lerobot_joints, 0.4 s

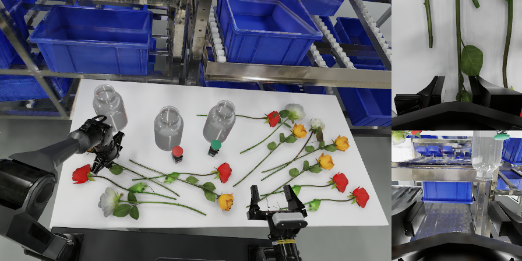R joints 7 0 2 -4 11 4, 182 -280 198, 99 9 -10, -10 99 -2, 86. L joints -17 103 -54 0 46 -83, 286 224 31, 1 0 -100, -93 36 0, 30. Camera -2 15 845, 48 -9 -88, 5 -99 13
{"right_j1.pos": 6.7, "right_j2.pos": -0.1, "right_j3.pos": 1.9, "right_j4.pos": -4.1, "right_j5.pos": 10.9, "right_j6.pos": 3.6, "right_grip.pos": 100, "left_j1.pos": -16.7, "left_j2.pos": 103.1, "left_j3.pos": -53.7, "left_j4.pos": 0.1, "left_j5.pos": 46.4, "left_j6.pos": -83.4, "left_grip.pos": 35}

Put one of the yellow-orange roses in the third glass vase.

{"right_j1.pos": 6.7, "right_j2.pos": -0.1, "right_j3.pos": 1.9, "right_j4.pos": -4.1, "right_j5.pos": 10.9, "right_j6.pos": 3.6, "right_grip.pos": 100, "left_j1.pos": -16.7, "left_j2.pos": 105.0, "left_j3.pos": -51.6, "left_j4.pos": 0.1, "left_j5.pos": 42.6, "left_j6.pos": -83.3, "left_grip.pos": 0}
